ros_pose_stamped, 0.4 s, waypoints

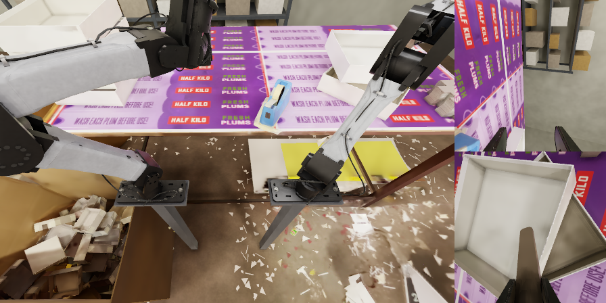R 391 -591 263, 49 -31 -82, -87 -24 -43, 24. L 308 72 311, 96 0 -27, 27 0 96, 44. Camera -243 0 552, 58 0 -81, 0 -100 -1
right_pose: {position: {x: 0.3914, y: -0.5915, z: 0.2626}, orientation: {x: -0.726, y: 0.617, z: -0.300, w: 0.042}}
right_gripper: {position: 0.0238}
left_pose: {position: {x: 0.3081, y: 0.0722, z: 0.3108}, orientation: {x: 0.563, y: 0.563, z: 0.426, w: 0.430}}
left_gripper: {position: 0.0445}

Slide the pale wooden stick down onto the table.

right_pose: {position: {x: 0.3591, y: -0.5928, z: 0.2507}, orientation: {x: -0.726, y: 0.640, z: -0.253, w: -0.006}}
right_gripper: {position: 0.0000}
left_pose: {position: {x: 0.3081, y: 0.0723, z: 0.3108}, orientation: {x: 0.563, y: 0.563, z: 0.426, w: 0.430}}
left_gripper: {position: 0.0450}
